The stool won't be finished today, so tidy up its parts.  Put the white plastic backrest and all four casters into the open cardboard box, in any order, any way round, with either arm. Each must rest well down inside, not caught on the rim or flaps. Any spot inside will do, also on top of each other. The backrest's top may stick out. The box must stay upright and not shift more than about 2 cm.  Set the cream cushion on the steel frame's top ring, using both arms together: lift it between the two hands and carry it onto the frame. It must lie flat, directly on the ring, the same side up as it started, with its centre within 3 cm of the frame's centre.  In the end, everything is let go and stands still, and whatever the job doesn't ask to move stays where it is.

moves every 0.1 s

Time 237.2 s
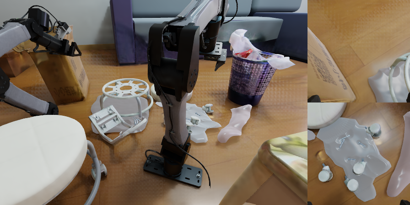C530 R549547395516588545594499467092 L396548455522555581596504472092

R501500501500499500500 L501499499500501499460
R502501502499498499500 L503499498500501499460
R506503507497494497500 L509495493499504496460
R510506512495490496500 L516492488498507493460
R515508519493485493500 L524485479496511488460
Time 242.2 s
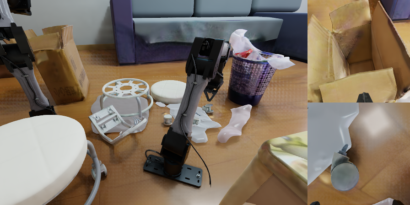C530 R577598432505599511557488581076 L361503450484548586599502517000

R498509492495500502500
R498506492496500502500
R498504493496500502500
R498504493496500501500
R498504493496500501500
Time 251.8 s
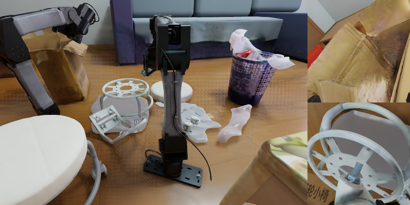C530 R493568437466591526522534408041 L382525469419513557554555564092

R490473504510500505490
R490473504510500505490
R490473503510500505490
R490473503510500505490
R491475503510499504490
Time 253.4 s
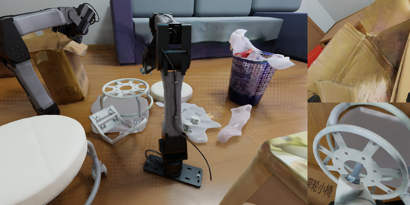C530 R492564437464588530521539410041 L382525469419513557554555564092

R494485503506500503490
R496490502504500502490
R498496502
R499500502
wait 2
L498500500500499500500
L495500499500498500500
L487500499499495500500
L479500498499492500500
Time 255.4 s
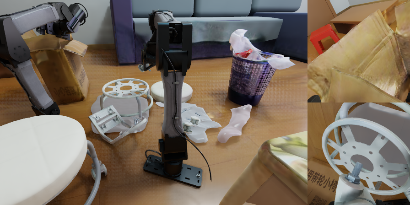C530 R491561438462586534520544412041 L367523462411517542545530584092

L503504478515502476500
L502507481513503474500
L503510482511504473500
L506512482510505472500
L509514479508505471500
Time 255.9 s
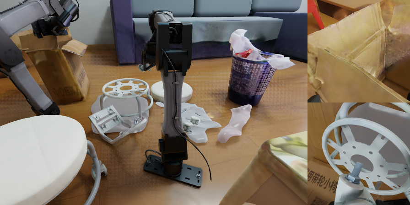C530 R491561438462586534520544412041 L367524455420533550553499585092

L511516476506505471500
L513518474505506471500
L514520471504506471500
L514523470504505471500
L515527471503505471500
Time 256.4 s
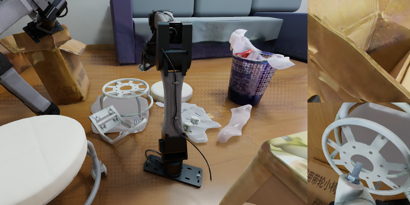C530 R491561438462586534520544412041 L370526445437548561553468579092

L516533473502505472500
L518536473501506472500
L519539474501506473500
L520539476501506473500
L520539480501505476500
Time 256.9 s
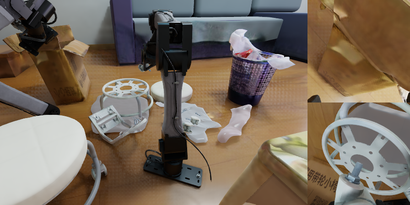C530 R491561438462586534520544412041 L373538433458559569545448573092

L520537484502505477500
L518532490502504481500
L516527494502503483500
L517511499502505486500
L518499501500507489500
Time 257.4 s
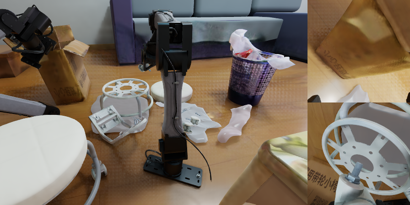C530 R491561438462586534520544412041 L376548428470563572538439569092

L523484502499514492500
L528473501499519493500
L539477506498524492500
L548491510495527493500
L556506514494528493500
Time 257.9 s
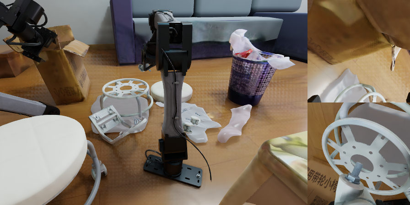C530 R491561438462586534520544412041 L384541428489564576546435561092

L560508517495527491500
L555508517497524491500
L555508518499522491500
L558506519501523491500
L557503518502522491500
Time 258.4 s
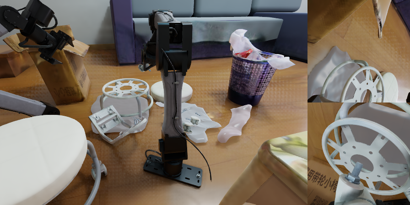C530 R491561438462586534520544412041 L399545433510566575554433551092

L558501518503522492500
L559500517505522492500
L558500515505522492500
L559500514506522492500
L560499512507522492500
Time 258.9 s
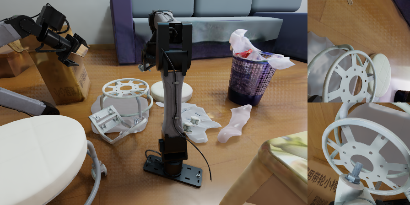C530 R491561438462586534520543412041 L415549438529562573560429536092

L559499510507522492500
L559499507508523492500
L560498505509523492500
L558497502509522492500
L558497498509523491496
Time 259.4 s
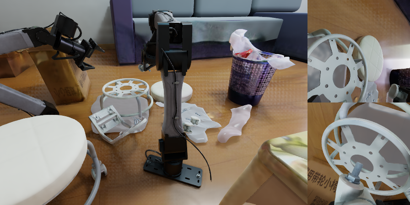C530 R491561438462586534520543412041 L434554440548555568564424516091

L558497496510523491500
L553498494509521491500
L554497489510522491500
L554496486511523490500
L549495486510522490500
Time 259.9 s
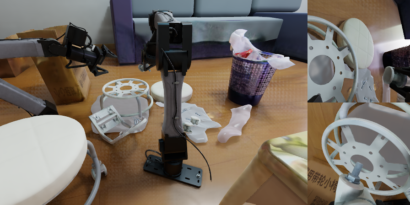C530 R491561438462586534520543412041 L449560437564547560562421496089

L547496486509521491500
L545494486509519490500
L544494485509519491500
L534493488507515492500
L529490494506512493500
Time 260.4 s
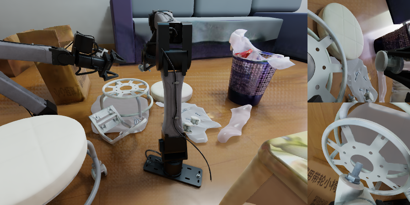C530 R491561438462586534520543412041 L460563434574541553557420483089

L527490496505510493500
L527494497503510495500
L525496496503509495500
L523495496502509496500
L522494496502509495500
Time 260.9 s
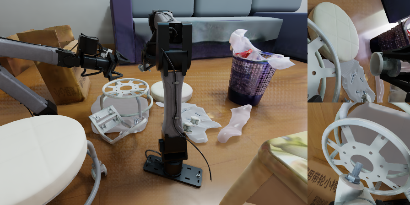C530 R491561438462586534520543412041 L465563435576537552554419479089

L519494495502508496500
L519493496502508496500
L519493497502507496500
L518493497502507496500
L516492496502507496500
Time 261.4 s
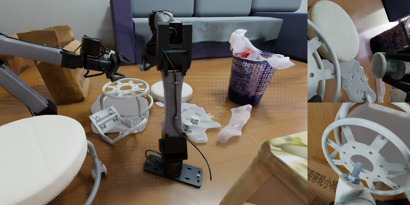C530 R491561438462586534520543412041 L468565436577538552554419478089

L514489495502507496500
L513489495502507496500
L513490494501507496500
L513490494501507496500
L513490495501507496500
L513490494501507496500
L513490494501507496500
L513490494501507496500
L513490494501507496500
L513490494501507496500
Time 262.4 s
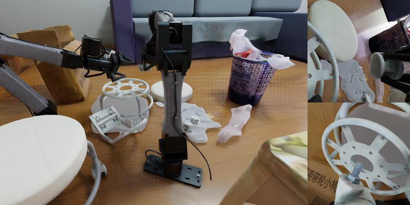C530 R491561438462586534520543412041 L468565436578537551554419477089

L512490495501506496500
L509490496502505497500
L506490498502503497500
L504490499502502498500
L503491500
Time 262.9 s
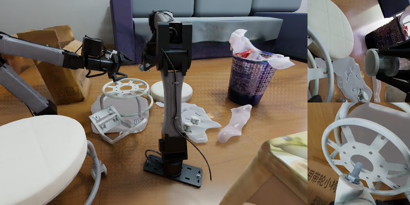C530 R491561438462586534520543412041 L471564435580535548551418475089

L503492500
L503492500
L502492500
L502493500
L502493500
L502493500
L502493500
L502493500
L502493500
L502494500
L501497500
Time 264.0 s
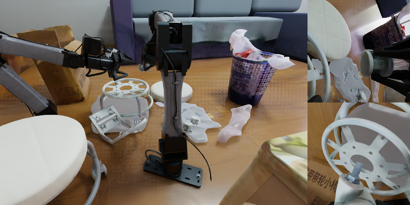C530 R491561438462586534520543412041 L471562435581534547550417473089

hold
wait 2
L498498503499499500500
L496495506
L487485518498494499500
L478478528496490500500
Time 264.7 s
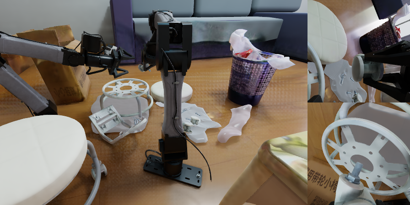C530 R491561438462586534520543412041 L472559436582531548548417473089

L464471537494485501500
L456468537492483501500
L447469532490482501500
L442471527489482500500
L438473520488482500500
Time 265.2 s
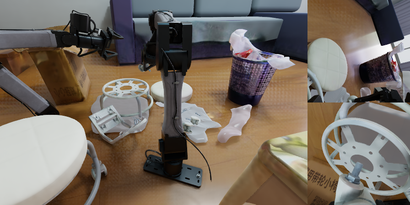C530 R491561438462586534520543412041 L455538454570528566549414486089

L436475515487482500500
L433478508486482499500
L431481502485481498500
L438489495485483498500
L446495490485485498500
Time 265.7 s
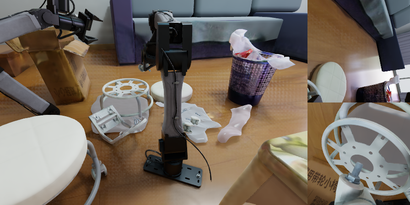C530 R491561438462586534520543412041 L431521460553530579545411503089

L453501488485486498500
L465507489486490499500
L464507487487489498500
L460506484486487496500
L455503483487484495500
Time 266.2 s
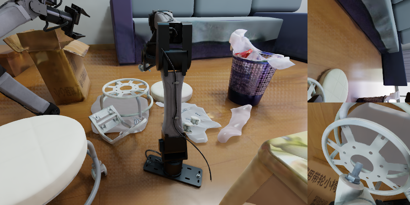C530 R491561438462586534520543412041 L416517459541536584541411518089

L453501479486482494500
L453505477485481493500
L461510480486484494500
L461516480484482493500
L460518479483481492500
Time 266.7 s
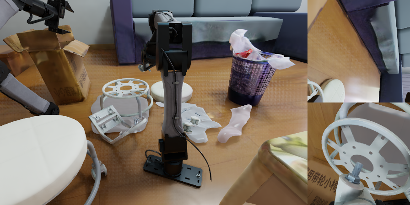C530 R491561438462586534520543412041 L401513454526540588530410533089

L455517479483477491500
L455519480483475490500
L456522482483475490500
L456522483483474490500
L467522488486480493500
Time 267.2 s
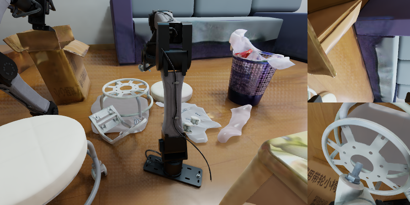C530 R491561438462586534520543412040 L385511449506547588509412546089

L471522490487481494500
L471521490488481495500
L467517490489480496500
L471515490491482497500
L475516490491484497500
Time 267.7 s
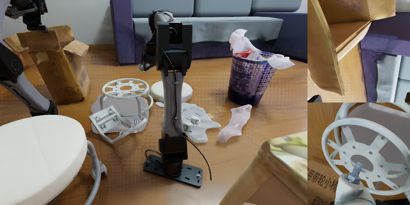C530 R491561438462586534520543412040 L377513448495552585498415552089

L479516489492486497500
L479514490492486497500
L480514490493487497500
L480513490493487498500
L482514490493488498500
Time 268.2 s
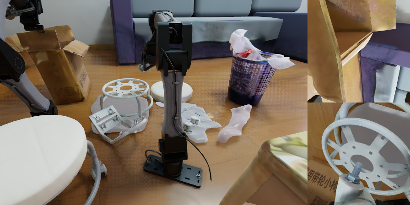C530 R491561438462586534520543412040 L373513448488554584492416553089

L484514490493489498500
L485514491493490498500
L486514491493491498500
L488514491493492498500
L490514491493493498500
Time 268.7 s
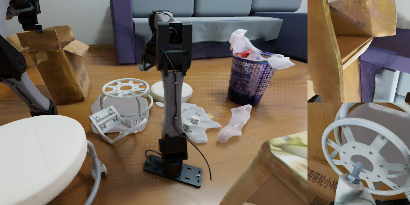C530 R491561438462586534520543412040 L371513448485554583489416553089

L492513491494493498500
L493513491494493499500
L493513491494494499500
L492514491494493499500
L492514492494494498500
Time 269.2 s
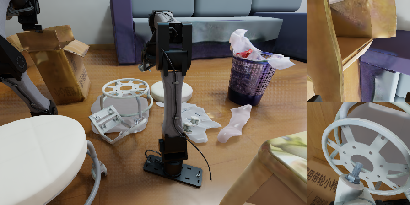C530 R491561438462586534520543412040 L370513448485555582488416553089

L492514492493494498500
L493515493493494498500
L494514492494495499500
L494514492494495499500
L493515492494494498500
L493516494493494498500
L493515493493494498500
L493515493493494499500
L493514492494494499500
L493514491494494499500
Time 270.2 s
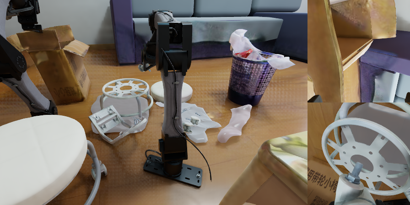C530 R491561438462586534520543412040 L370513448484555582488416553089

L493514492494495499500
L493515493493495498500
L493515494493495498500
L494515493493495498500
L495514492494495499500
L495514492494495499500
L494514492494495499500
L492517494493495498500
L492520496492495498500
L492529500489495497500
L492537504485495496500
L491548507482495496500
L490554509480495495500
L491558503479495495500
L492555498481495495500
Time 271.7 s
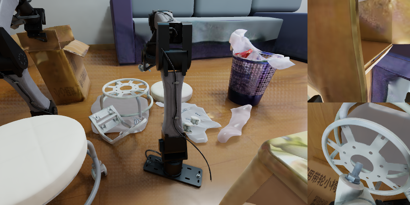C530 R491561438462586534520543412040 L369524453486566574485425564089

L496548487484495496500
L498543480486495496500
L501533471489495497500
L503524463492495498500
L505520457494494499500
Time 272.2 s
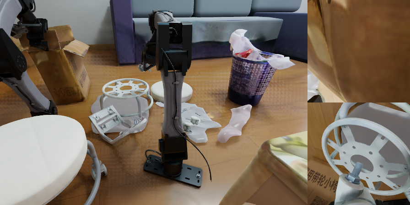C530 R491561438462586534520543412040 L370535449487573567483432571089

L506521454494494499500
L506524454493493499500
L504527454493491500500
L502532456493490501500
L500535457494490503500
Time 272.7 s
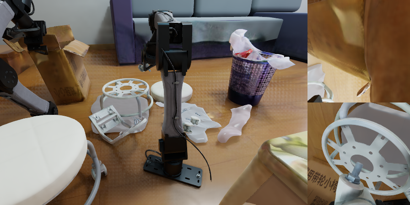C530 R491561438462586534520543412040 L375536438488570571484428568089

L494539460494490506500
L490541464494490509500
L484540470495491513500
L481540476495491515500
L478532481495490514500
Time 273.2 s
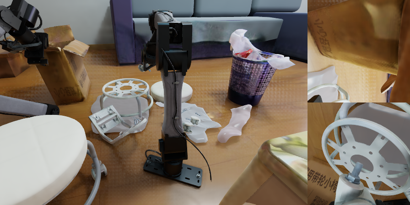C530 R491561438462586534520543412040 L378547428485567573493426567089

L477524485496490512500
L480514487496492510500
L484508487496496510500
L490498487496503512500
L495490486495510514500
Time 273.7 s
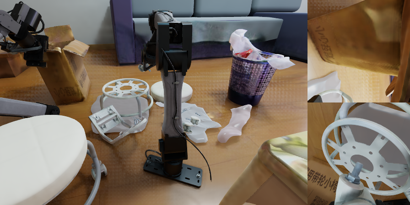C530 R491561438462586534520543412040 L377547427482564575500424565089

L501488488496514514500
L508494492495518513500
L520507500493521510500
L528513505493523506500
L537513510495525502500
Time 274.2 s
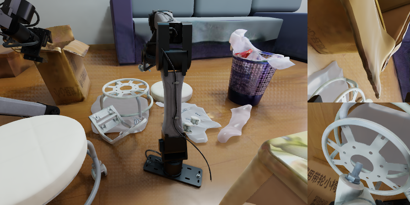C530 R491561438462586534520543412040 L384541426496561579522423560089

L542513514497525500500
L547514515498526499500
L549515516499525499500
L534513512499517500500
L533512512500516500500
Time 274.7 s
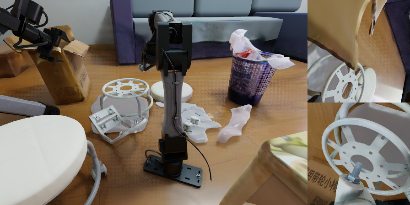C530 R491561438462586534520543412040 L400542431523559577537421550089

L535511512501517500500
L533512511501515501500
L536513512502516501500
L539513513503516501500
L535513512503515501500
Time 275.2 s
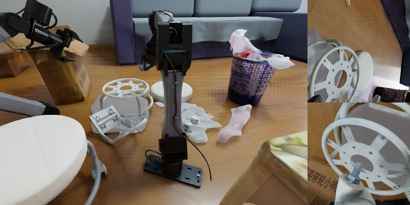C530 R491561438462586534520543412040 L413542435539555573545419537089

L538514512504515501500
L540515512506515502500
L540515510506515502500
L541515509507515501500
L541515507508515501500
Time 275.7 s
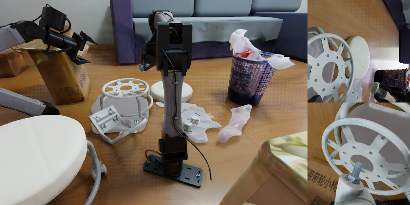C530 R491561438462586534520543412040 L429546439554550568552417520089

L539516505508514501500
L540516502509514500500
L541517499509515500500
L539516497509514500500
L538516494510514499500
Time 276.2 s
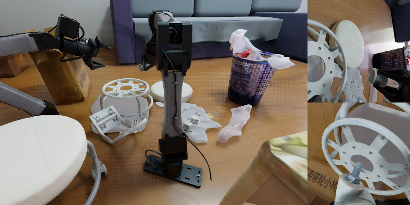C530 R491561438462586534520543412040 L446551438567544560555416501089

L538518491510514499500
L534518490510513499500
L534516490510513498500
L532516492509511498500
L529516492508510499500
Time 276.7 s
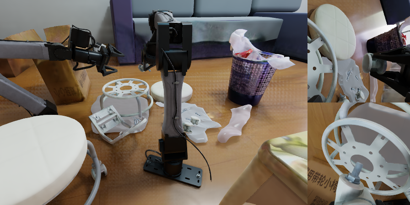C530 R491561438462586534520543412040 L460557434578537551552417482089

L520513494506507499500
L515511499504504499500
L512511502503502499500
L512515503
L510516502500502501500
